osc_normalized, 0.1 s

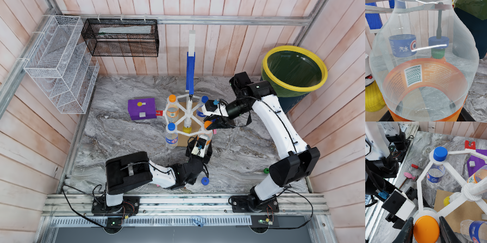R 247 -85 282, -15 76 -64, 98 19 0, 29. L 244 -80 140, 92 -37 -9, -37 -93 -2, 56. Camera -130 20 947, 50 -1 -86, -1 -100 1

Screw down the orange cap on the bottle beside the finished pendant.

[-0.001, 0.001, -0.014, 0.000, 0.000, 0.000, 0.49, 0.000, 0.000, 0.000, 0.000, 0.000, 0.000, 0.65]
